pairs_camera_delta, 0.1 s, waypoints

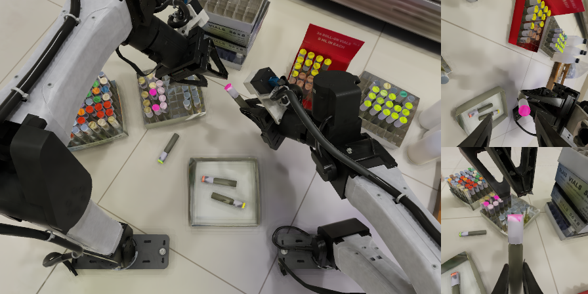R 53 -76 604, -72 -34 61, 57 -79 24, 13. L -15 -128 571, 67 30 68, 74 -13 -66, 45. Camera 710, -1 -31 -95

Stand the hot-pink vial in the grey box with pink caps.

R: position x=-3 y=+3 z=-2 rotation rx=-0.5 ry=-0.5 rz=-0.7 grip=-7 | L: position x=+5 y=+1 z=-9 rotation rx=+0.2 ry=+1.2 rz=-0.4 grip=-2
